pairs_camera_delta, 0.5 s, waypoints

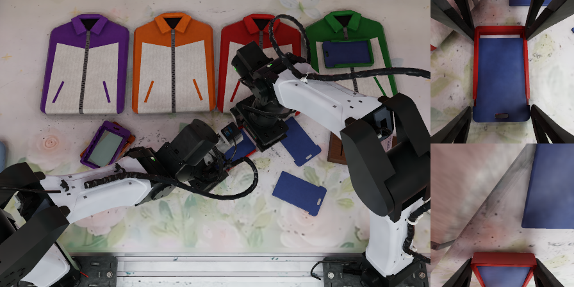R 80 -17 902, -17 42 89, 57 78 -26, 66. L -2 36 880, 45 -5 89, 58 78 -25, 67. Camera 872, -1 -30 -95

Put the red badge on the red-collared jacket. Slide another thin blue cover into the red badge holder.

R: grip=-11 | L: position x=+11 y=-6 z=+0 rotation rx=+0.4 ry=+1.0 rz=-0.3 grip=-3
